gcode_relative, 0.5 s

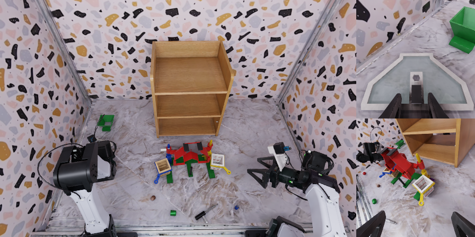R 220 -244 188, 55 73 -40, 65 -68 -34, 89. L 389 435 15, 67 54 -51, 63 -78 0, 34. Camera -127 69 883, 64 -3 -77, -2 -100 2

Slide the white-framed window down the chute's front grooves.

T1 G91 G1 X0.0 Y0.0 Z0.0 A0.0 B0.0 C0.0 S90.2
T2 G91 G1 X0.0 Y0.8 Z-1.0 A-0.1 B0.1 C0.0 S33.8
